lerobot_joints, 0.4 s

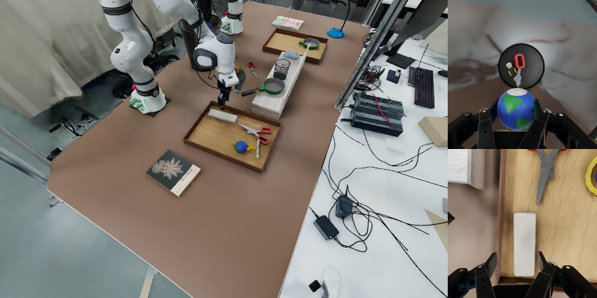R joints 12 2 4 -148 -1 149 8, 425 -402 96, 0 0 -100, 17 -99 0, 72. L joints -38 0 -45 -122 1 122 86, 73 -6 254, 1 0 -100, -19 98 0, 63. Camera 839 -1129 866, -29 49 -82, 87 49 -1
{"right_j1.pos": 12.4, "right_j2.pos": 1.7, "right_j3.pos": 4.1, "right_j4.pos": -147.9, "right_j5.pos": -0.9, "right_j6.pos": 149.2, "right_j7.pos": 7.7, "right_grip.pos": 82, "left_j1.pos": -37.6, "left_j2.pos": 0.3, "left_j3.pos": -45.4, "left_j4.pos": -122.2, "left_j5.pos": 0.8, "left_j6.pos": 122.2, "left_j7.pos": 86.2, "left_grip.pos": 71}

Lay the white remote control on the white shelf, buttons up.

{"right_j1.pos": 11.0, "right_j2.pos": 4.3, "right_j3.pos": 3.1, "right_j4.pos": -146.7, "right_j5.pos": -0.7, "right_j6.pos": 151.0, "right_j7.pos": 6.3, "right_grip.pos": 82, "left_j1.pos": -37.8, "left_j2.pos": 1.3, "left_j3.pos": -45.4, "left_j4.pos": -122.8, "left_j5.pos": 1.4, "left_j6.pos": 123.6, "left_j7.pos": 85.8, "left_grip.pos": 26}
